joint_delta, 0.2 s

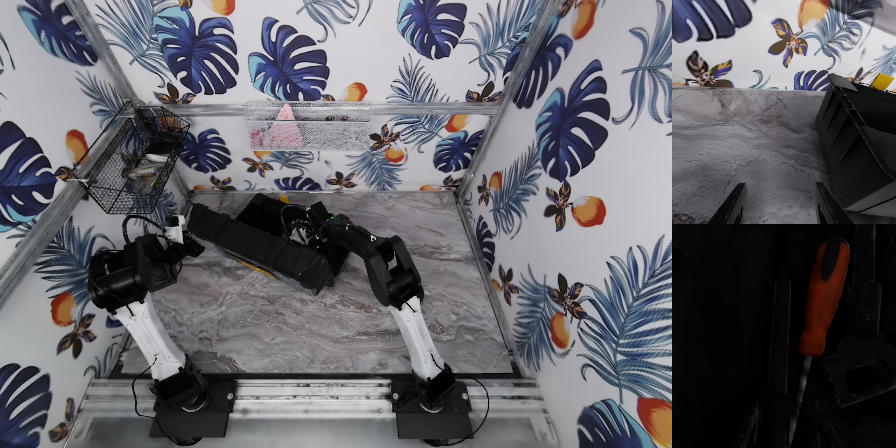R joints 33 135 107 -39 -29 -27, 405 61 48, 2 59 -81, 92 -33 -22, 42. L joints 27 126 56 52 52 -1, 488 406 82, 88 -44 -19, -38 -88 27, 50. Camera -125 -60 894, 63 0 -78, 0 -100 0

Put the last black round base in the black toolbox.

R496493514457503495500 L500500500500500500499
